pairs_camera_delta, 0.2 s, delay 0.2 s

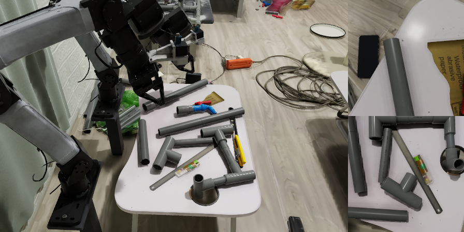R -39 -56 705, 42 65 63, 20 61 -77, 66. L 50 -182 1056, 51 46 73, 43 60 -68, 58. Camera 653, 0 -77 -64

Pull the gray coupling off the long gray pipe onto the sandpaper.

R: position x=-1 y=-10 z=+27 rotation rx=+0.7 ry=+1.7 rz=+0.1 grip=-1 | L: position x=+15 y=+8 z=+24 rotation rx=+1.6 ry=-2.3 rz=-9.0 grip=-1
